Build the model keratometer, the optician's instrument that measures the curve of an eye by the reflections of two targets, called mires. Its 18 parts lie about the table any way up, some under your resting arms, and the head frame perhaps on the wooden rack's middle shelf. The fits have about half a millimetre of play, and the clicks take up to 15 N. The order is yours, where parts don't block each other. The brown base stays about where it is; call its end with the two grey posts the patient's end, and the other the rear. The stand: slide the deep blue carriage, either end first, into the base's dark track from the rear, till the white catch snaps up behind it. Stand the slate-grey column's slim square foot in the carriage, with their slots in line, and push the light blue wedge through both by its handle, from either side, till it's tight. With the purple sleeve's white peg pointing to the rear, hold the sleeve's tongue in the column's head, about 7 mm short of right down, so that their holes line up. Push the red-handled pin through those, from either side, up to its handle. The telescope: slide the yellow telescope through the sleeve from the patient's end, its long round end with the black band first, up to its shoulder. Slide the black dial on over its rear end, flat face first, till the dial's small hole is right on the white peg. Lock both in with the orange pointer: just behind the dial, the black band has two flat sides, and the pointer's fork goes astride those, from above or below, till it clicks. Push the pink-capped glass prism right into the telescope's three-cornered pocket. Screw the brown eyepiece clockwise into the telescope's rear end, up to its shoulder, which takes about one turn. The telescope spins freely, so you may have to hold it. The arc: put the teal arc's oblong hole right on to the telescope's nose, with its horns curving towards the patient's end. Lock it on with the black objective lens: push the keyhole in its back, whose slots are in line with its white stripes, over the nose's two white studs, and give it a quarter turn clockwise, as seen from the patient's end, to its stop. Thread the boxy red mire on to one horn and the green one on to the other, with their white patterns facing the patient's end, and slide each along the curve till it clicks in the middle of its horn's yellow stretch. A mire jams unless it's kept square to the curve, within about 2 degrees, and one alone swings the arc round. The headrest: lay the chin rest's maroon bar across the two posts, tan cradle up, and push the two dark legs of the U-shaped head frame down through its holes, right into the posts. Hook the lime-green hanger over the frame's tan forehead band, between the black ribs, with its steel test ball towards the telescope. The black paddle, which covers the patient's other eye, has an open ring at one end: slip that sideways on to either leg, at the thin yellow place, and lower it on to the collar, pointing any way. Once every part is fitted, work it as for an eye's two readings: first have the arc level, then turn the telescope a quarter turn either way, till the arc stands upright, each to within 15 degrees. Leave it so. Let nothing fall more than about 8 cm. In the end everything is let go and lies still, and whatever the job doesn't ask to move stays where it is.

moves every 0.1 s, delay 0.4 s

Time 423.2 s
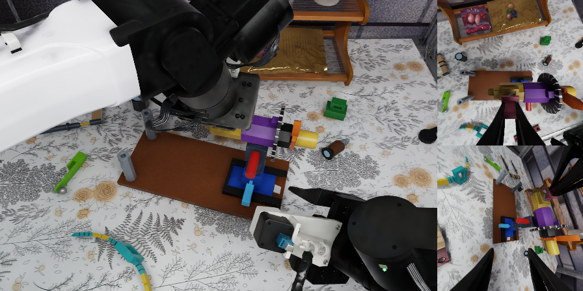C553 R523607302452554569530436571055 L502593333517585549596497473017

L497529496493500507490
L496532496492500508490
L496532495492501508490
L495531495492501508490
L495531495491501508490
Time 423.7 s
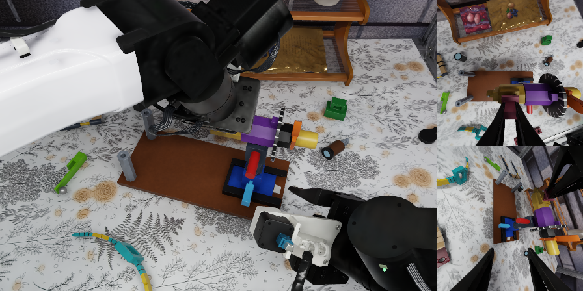C553 R523607302452554569530436571055 L503595334517585550596497473017

L495529494491500508490
L495529494491500508490
L495528494492500508490
L496527495492500508490
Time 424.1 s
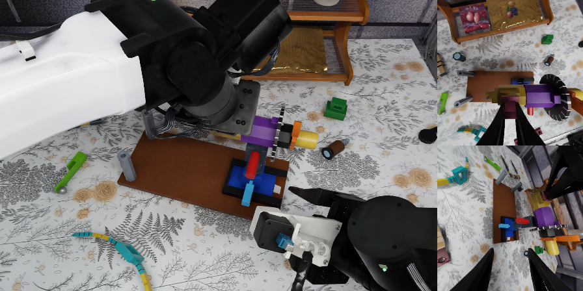C553 R523607302452554569530436571055 L503596334516585550596497473017

L496525494492501507490
L496524494492501507490
L495524494492501507490
L495524494492501507490
L495524494493501507490
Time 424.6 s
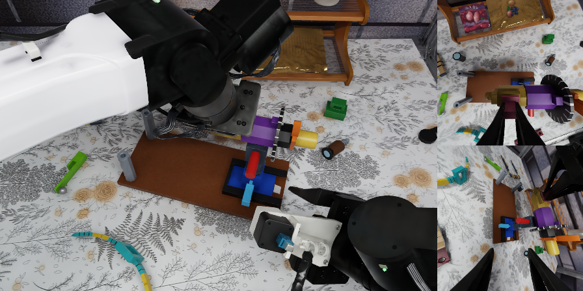C553 R523607302452554569530436571055 L503597334516585550596498473017

L495524494493500507490
L495524494493500507490
L495524493492501507490
L495524493492501507490
L496524493492501507490
L495524494493501507490
L500500500500500500490
hold
hold
hold
L499502499
L499502499
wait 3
L500501500500500500514
L500501500500500500512
L500501500500500500510
L502498501
L503497502
L503497502
